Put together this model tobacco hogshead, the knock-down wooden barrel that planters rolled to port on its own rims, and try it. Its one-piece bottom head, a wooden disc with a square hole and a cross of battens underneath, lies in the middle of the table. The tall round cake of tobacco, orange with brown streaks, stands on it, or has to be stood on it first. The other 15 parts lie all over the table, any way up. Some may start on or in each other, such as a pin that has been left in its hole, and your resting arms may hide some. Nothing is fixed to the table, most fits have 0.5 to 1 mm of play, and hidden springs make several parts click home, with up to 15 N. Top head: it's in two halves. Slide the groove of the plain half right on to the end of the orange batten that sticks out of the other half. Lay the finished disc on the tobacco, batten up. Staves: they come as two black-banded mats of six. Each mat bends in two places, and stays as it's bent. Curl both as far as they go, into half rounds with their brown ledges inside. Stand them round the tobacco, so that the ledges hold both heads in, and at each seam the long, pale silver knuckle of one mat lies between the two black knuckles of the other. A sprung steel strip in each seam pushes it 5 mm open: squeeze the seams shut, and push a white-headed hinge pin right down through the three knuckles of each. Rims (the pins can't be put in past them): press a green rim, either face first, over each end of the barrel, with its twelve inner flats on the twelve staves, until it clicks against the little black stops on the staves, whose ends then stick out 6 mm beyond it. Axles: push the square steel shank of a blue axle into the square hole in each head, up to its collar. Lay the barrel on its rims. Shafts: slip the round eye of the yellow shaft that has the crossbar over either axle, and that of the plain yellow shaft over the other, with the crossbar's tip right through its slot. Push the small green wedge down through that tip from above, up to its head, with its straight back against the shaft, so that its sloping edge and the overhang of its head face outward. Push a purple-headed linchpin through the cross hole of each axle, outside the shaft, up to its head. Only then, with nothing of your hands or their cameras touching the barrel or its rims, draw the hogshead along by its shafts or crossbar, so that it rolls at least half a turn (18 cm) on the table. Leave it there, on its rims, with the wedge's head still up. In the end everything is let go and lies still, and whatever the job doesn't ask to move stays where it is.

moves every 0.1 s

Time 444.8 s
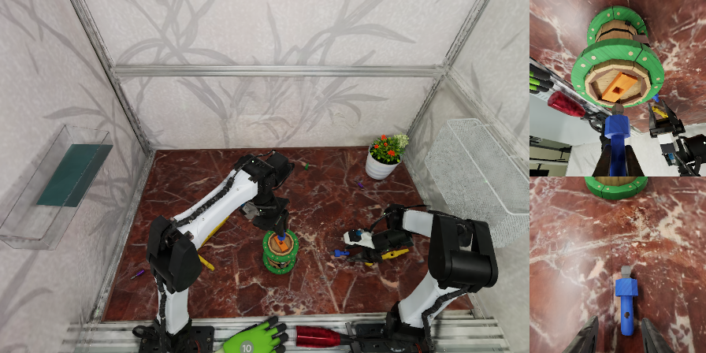C551 R569718342428569498499502600038 L513678339539590479550498586012

R492508506
R492508506
R493507506
R495505505
R496502505
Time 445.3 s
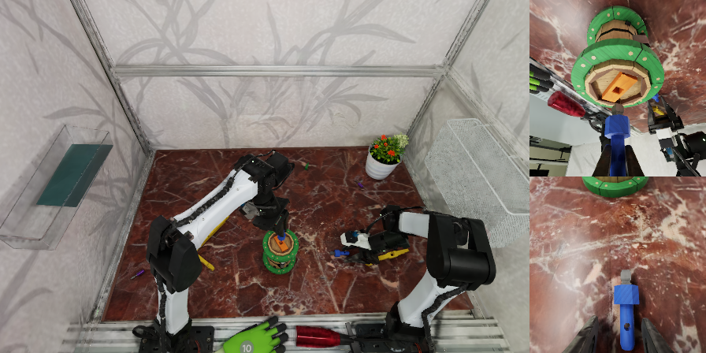C551 R568720342428569498499502600038 L513678339539590479550498586012

R497501505
R497501504
R497501504501499500462
R497501504501499500462
R498501503501500500484
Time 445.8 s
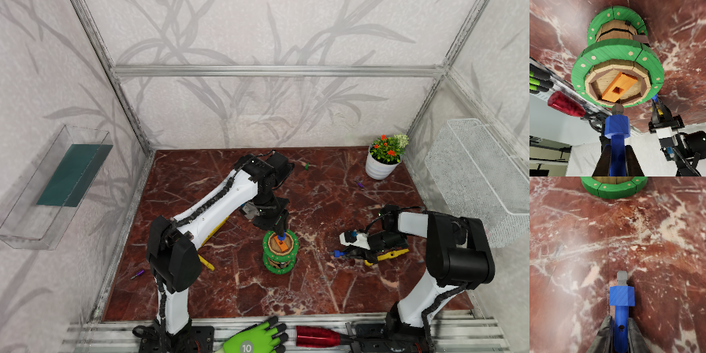C551 R567720342427569498499502600012 L513678339539590479550498586012

R500500503501500499489
R501500503501500499489
R501500502501500499489
R501500502
R501500502
R501500502
R501500502
R501500502
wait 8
L501504499
L502507499
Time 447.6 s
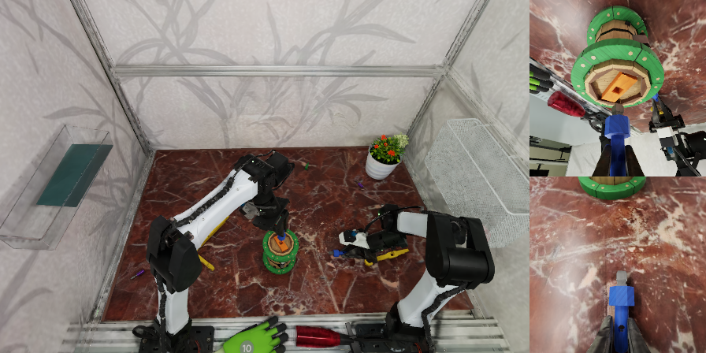C551 R566720343427569499499501600012 L513678339539590479550498586012

L502510498
L501512498
L501513497
L502512498
L501509497
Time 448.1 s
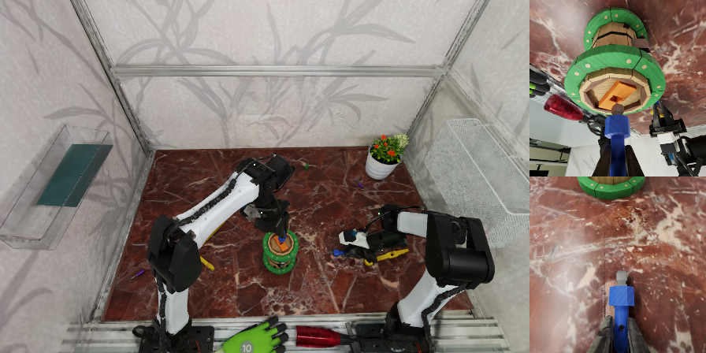C551 R567720343428569499499500600012 L514682339539590479550498586012

L501506497
L500503497
L500503497
L499503496
L499503496
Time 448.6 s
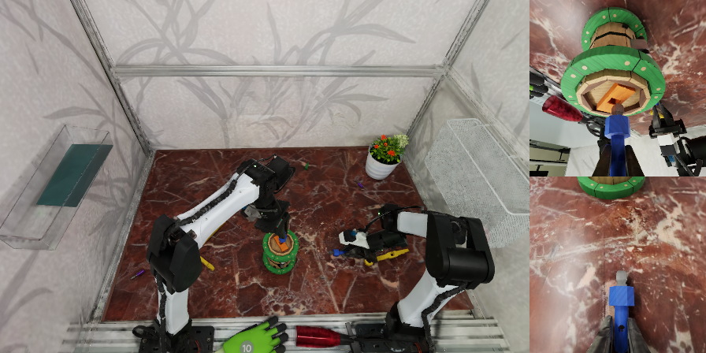C551 R567720343428569499499500600012 L514683339539590479550498586012

L499502497
hold
hold
hold
hold
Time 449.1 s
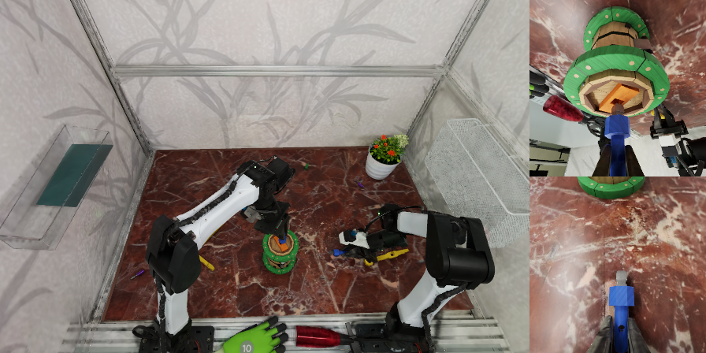C551 R567720343428569499499500600012 L514683338539590479550498587012

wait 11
L500502500
L500504500
L498505501
L496505503
L498506502
L500507500
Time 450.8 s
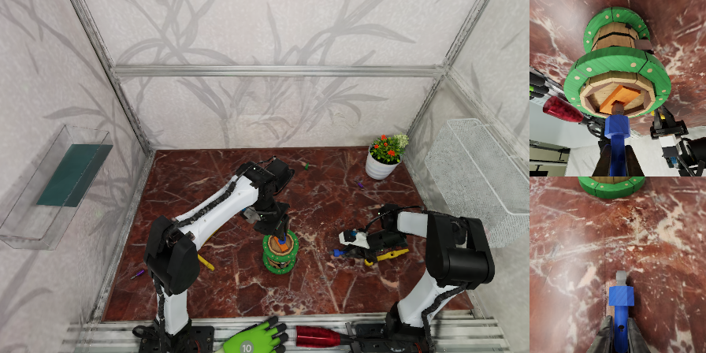C551 R567720343428569499499501600012 L514683338539590480550497587012

L501507499
L500507500
L499507501
L499507500
L499507500
L499507500
L499507500
L499507500
L499505500
L500504500499500501490
L499503501
L499502503500500500490
L498503504
L498504505
L500506501
L501507499
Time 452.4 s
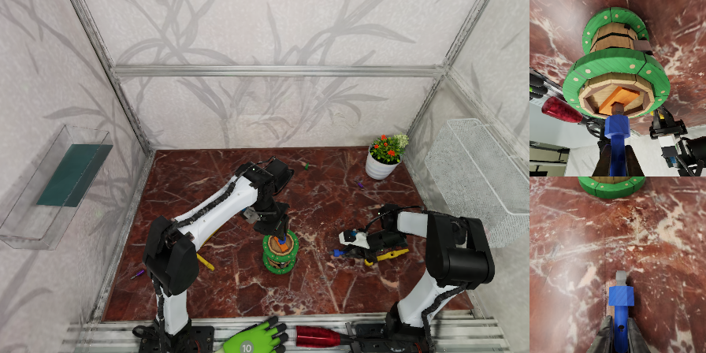C551 R567720343428569499499501600012 L514684338540590480550497587012

L502506499
L502503500
L502501501
hold
L500503501
L499506502499499500490
L499508502499498500490
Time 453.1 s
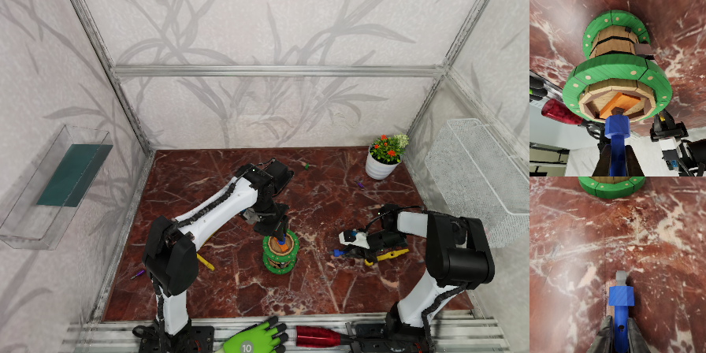C551 R567720343428569499499501600012 L513685338540590481550497587012

L500510502498497500490
L498513501497498502490
L496514501497498503490
L495515500497498505490
L493517500497498506490
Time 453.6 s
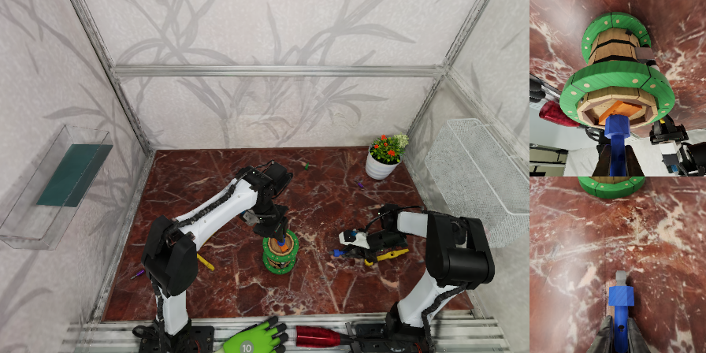C551 R567720343428569499499501600012 L513687338540590481549497587012

L490520500497499508490
L488523500496499510490
L487527499496499511490
L485530498495499513490
L485530498495499513490
L484530499495499512490
L484530499495499512490
L485530499495499512490
L489523499496499510490
